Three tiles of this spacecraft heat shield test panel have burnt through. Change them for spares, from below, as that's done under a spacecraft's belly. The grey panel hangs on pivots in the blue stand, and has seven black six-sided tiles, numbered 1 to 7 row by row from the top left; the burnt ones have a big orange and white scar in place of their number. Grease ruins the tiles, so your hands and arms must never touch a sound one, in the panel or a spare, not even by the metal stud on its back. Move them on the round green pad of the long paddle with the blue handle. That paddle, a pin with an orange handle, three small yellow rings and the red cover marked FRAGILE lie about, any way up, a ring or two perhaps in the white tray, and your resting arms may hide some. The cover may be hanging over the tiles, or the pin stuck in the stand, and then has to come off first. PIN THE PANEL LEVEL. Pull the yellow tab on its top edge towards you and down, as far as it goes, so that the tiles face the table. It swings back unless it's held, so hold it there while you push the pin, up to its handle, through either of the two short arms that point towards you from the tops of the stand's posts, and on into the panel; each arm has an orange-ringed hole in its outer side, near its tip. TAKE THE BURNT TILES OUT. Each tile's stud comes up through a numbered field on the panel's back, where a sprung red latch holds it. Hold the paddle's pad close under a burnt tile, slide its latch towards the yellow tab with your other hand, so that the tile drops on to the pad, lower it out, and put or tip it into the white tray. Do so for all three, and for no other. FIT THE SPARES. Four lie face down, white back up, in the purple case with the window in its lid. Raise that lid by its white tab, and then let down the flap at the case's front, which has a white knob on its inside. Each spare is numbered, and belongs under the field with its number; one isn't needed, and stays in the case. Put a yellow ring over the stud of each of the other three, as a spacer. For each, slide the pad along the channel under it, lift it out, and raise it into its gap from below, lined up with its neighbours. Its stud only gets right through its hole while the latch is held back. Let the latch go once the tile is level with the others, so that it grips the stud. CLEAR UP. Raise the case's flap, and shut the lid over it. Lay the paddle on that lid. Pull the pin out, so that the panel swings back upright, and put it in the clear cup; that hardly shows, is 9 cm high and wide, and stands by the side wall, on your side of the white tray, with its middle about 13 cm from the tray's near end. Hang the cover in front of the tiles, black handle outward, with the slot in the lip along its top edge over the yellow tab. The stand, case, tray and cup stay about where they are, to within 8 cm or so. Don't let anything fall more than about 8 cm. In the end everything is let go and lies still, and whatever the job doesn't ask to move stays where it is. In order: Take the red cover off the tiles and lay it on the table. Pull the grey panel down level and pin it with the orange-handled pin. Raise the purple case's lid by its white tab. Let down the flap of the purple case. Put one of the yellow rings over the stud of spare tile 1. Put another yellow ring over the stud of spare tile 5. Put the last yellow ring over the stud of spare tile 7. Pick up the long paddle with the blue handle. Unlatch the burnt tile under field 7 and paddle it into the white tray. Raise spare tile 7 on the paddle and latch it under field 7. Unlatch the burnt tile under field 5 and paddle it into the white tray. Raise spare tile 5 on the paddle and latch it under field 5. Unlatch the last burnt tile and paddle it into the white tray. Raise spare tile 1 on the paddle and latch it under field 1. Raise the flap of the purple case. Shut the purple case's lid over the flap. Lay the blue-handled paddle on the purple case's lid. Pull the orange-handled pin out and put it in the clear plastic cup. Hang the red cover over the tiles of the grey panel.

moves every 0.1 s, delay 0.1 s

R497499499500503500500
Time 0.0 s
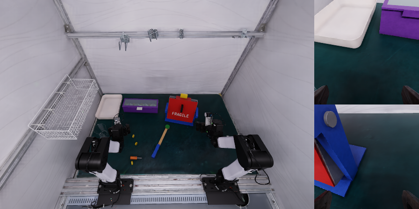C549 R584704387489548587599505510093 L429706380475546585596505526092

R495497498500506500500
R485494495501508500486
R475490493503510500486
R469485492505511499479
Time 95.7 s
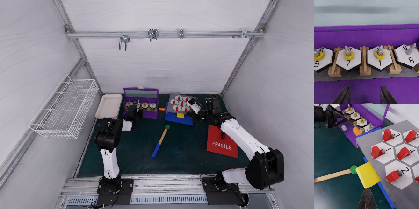C549 R548667377442560555567497574000 L464701415512543590599500487036

L516483464506500497500
L516485463506500497500
L516487463506500497500
L515488463506500497500
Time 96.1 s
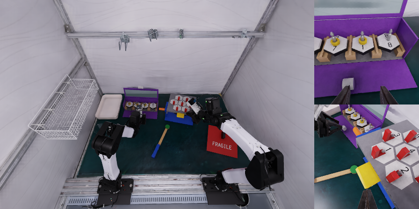C549 R548667377442560555567497574000 L472702402516543589598499483036

L514488463506500497500
L513488463506500497500
L512488463505500497500
L512489463505500496505
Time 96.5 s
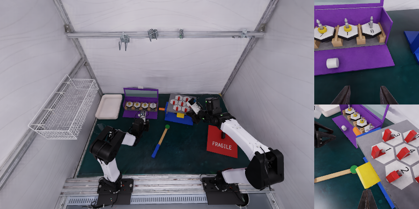C549 R548667377442560555567497574000 L479703389520543588598499478036

L511491462505500496505
L510492462505500496500
L509493462504501496500
L509492462505501495500
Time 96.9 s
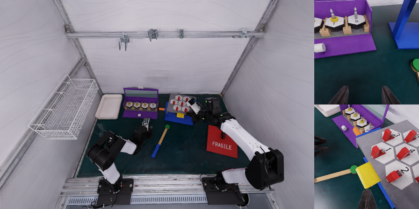C549 R548667377442560555567497574000 L485705376525543587596498473041

L508493462505501495500
L507495461504501495500
L506495462504501495500
L505494463504500495500
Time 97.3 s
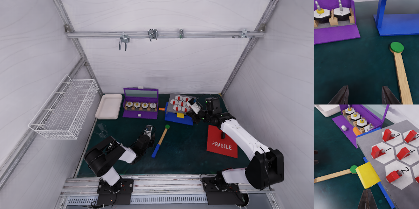C549 R548667377442560555567497574000 L491707362532542585594497466041

L504495462504501495500
L503497462503501495500
L501498464502501495500
L497496477502499495500
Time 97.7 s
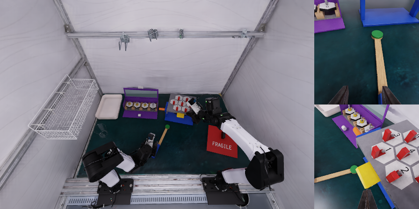C549 R548667377442560555567497574000 L496708348539542582591496458041

L495496482502498495500
L494498483502498496500
L494499482502499496500
L495499484502500497500
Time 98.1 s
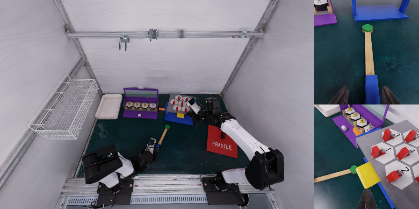C549 R548667377442560555567497574000 L497710340543541580589495455041

L493498489502498497500
L493499492501498498500
L492500493501499499500
L492502493
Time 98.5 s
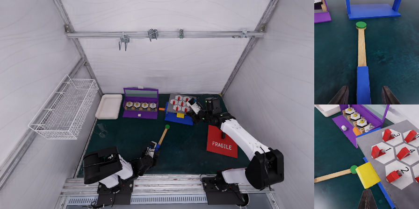C549 R548667377442560555567497574000 L499710336546540579588494452041

L492503493500500500500
L493502493
L492502495500499500500
L492501496
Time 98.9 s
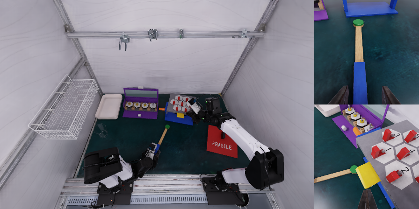C549 R548667377442560555567497574000 L499711333548541578586494450041

L490501499
L490501500
L490501499
L490501500
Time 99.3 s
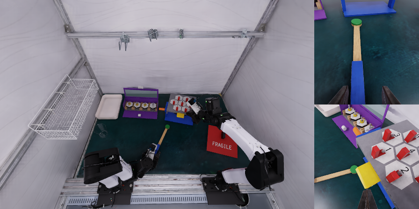C549 R548667377442560555567497574000 L499711333548541577586494450041

L492500500
L496497501
L499496501
L500496501
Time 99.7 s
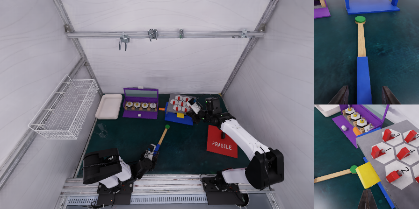C549 R548667377442560555567497574000 L497712333546541578587495451041

hold
hold
hold
hold
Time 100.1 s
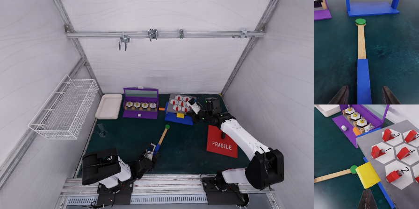C549 R548667377442560555567497574000 L497711333547540579587494451041

R503502504497503498506 L501504503500499501500
R505503508493507497506 L502506506499498502500
R508500520490511495508 L504512511498497505500
R510497530488515494507 L508514516498496505500
R512495537486518492511 L509514518498496505500
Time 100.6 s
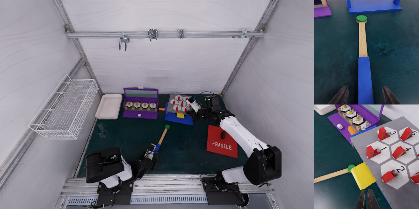C549 R549666381446564555571498571006 L497713334544543579588496453041

R514497539485520492508 L509515516498496505500
R512502526487516493500 L508508511499498503500
R513505524486517493508 L507507509
R514506525485519492508 L505507509499498502500
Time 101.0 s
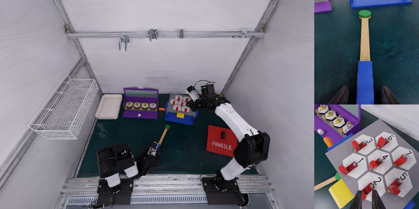C549 R551663394459572556581500559016 L499717338539546580590499456041

R511503522489515494505 L504507507
R512506523489517493507 L505504505
R514508523487519492507 L502504503
R513504531489520493500 L501504503
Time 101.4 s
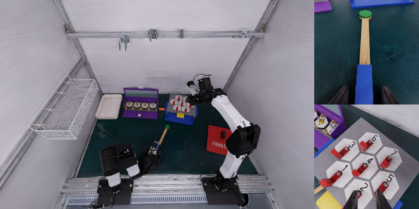C549 R554661404471578555589500546026 L500718339538546580590499457041

R513508529490519493500 L501504503
R510515515492513495500 L501504503
R505517507494508497500 L501504502
R503515499495504498500 L500503500
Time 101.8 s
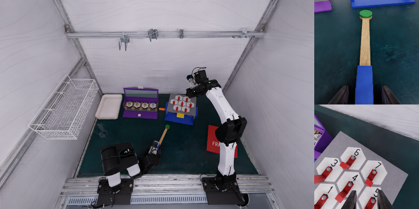C549 R556661415482581555594498534028 L500718340538546580591499458041

R501511499497503498500 L500502500
R501511499497503498500 L499502500500501501468
R501511499497502498500 L500501500500501501468
R500511499497502498500 L501501499500501500484
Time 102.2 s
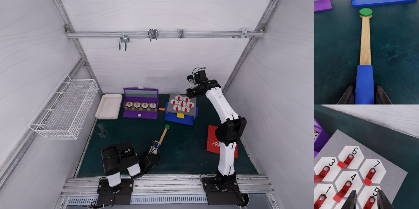C549 R557661415483582555595498532028 L500719340537547580591500458025

R500511499497502498500 L500502499499501501490
R500510499497502499500 L500502499499501501490
R500509499497501499500 L500502499499501501490
R501507499 L500502499
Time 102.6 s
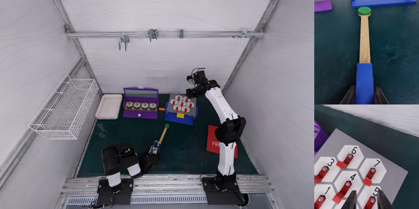C549 R557662415484583554595498531028 L500718340537546581591499458020

R501503499 L500502499
L500502499
L499502499
L499502499
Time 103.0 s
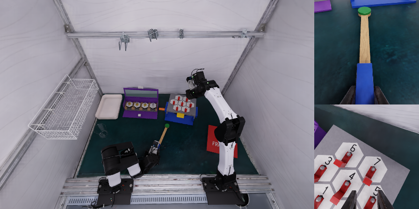C549 R557664414485584553595498530028 L500718340537546580591500458020

L499502499
L499496499501500499490
L499491499501500498490
L498480499503500494490
L498469499505499490490
L500461501507498487490
L502458503508497485490
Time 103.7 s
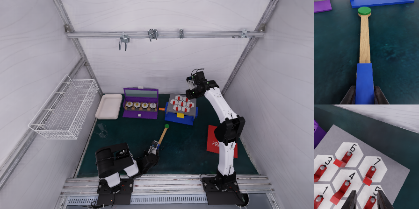C549 R557664414485584553595498530028 L499716339539546580590498457020

L508468504506495489490
L511478504504493493490
L517484505503492496490
L522482506503492496490
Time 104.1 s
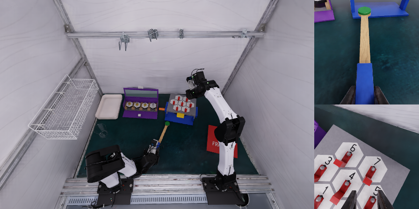C549 R557664414485584553595498530028 L501710339540543581591495458020

L522485507502491497490
L519487506502490498490
L518489505502490498490
L518489504502490499490
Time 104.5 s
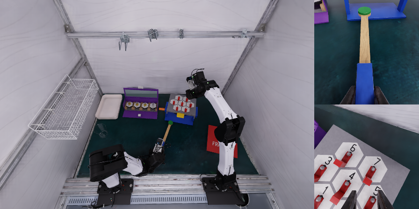C549 R557664414485584553595498530028 L509709340536545582592496461020

L518488504502490498490
L518487504503490498490
L517487504503490498490
L517488504503490499490
